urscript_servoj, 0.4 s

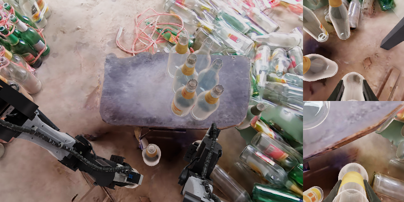R joints 16 100 28 20 0 1, 333 -216 195, 59 16 -79, 26 -97 0, 34. L joints -82 111 40 25 -12 -12, 90 -98 206, 29 -65 -71, -91 -41 0, 31. Camera 102 -176 1076, 26 23 -94, 66 -75 0
servoj([0.2814, 1.7515, 0.4852, 0.3542, 0.0074, 0.0161]) # right
rq_move(161) # right
servoj([-1.4370, 1.9331, 0.6970, 0.4309, -0.2042, -0.2080]) # left
rq_move(171) # left

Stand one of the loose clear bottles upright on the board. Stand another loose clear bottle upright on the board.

servoj([0.2809, 1.6500, 0.5273, 0.2739, 0.0091, 0.0138]) # right
rq_move(213) # right
servoj([-1.4323, 1.8414, 0.7169, 0.3600, -0.1949, -0.2124]) # left
rq_move(213) # left
